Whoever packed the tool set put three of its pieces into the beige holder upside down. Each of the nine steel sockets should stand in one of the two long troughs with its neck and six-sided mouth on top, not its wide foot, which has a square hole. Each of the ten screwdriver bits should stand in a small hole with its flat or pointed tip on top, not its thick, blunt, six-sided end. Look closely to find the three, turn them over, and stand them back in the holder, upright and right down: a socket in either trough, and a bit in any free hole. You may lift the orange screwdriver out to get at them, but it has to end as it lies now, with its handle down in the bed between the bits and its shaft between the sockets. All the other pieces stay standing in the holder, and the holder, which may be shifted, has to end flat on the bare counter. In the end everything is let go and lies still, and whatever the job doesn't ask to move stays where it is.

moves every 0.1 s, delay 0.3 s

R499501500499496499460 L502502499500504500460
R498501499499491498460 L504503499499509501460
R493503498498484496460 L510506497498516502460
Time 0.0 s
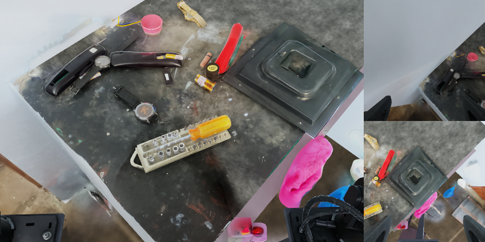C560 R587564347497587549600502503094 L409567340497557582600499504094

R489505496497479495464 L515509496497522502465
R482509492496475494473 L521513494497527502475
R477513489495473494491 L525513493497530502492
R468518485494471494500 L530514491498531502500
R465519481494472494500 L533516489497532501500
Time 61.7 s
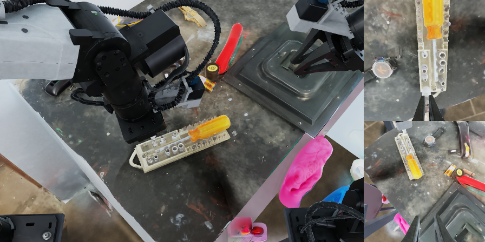C560 R551598335436577498496500600020 L488623314515599506539499408006

L492511495498497506495
L492512495498497506495
L492509495498497505495
L492508495498497505495
L493506495498498504495
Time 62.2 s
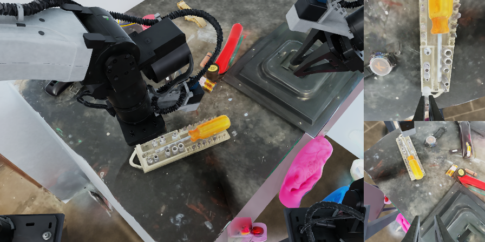C560 R550598335436577497497501600020 L487625314511599505541501409006

L493506495499498504495
L493505495499498504495
L493505495499498504495
L493505496498498503495
L493505496498499503495
L493505496498499503495
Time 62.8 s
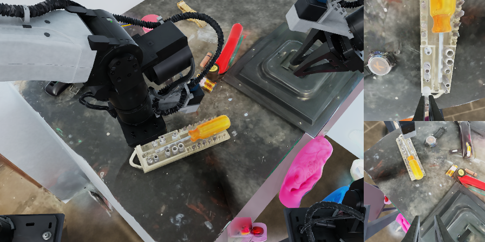C560 R550597335436577497497501600020 L487626314509599506542501409006

L494504496498500503495
L495502497
L497501498
hold
hold
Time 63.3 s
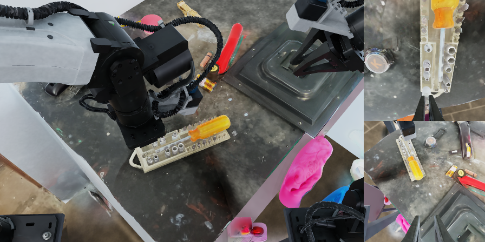C560 R550597335436577497497501600020 L485627313507600504543501410006

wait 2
L501502501
L502505503499500501495
L502505503
L502506502499500501495
L503504502500500501495
L503504502500500501495
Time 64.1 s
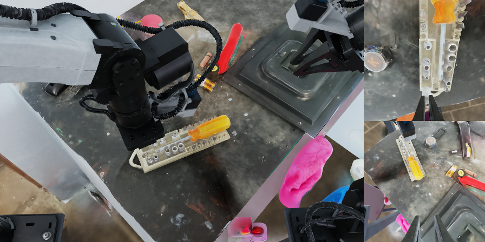C560 R550597335436577497497501600020 L485629313504600502543500410006

L503503503
L504500503
L505498503
L505497503
L505497504
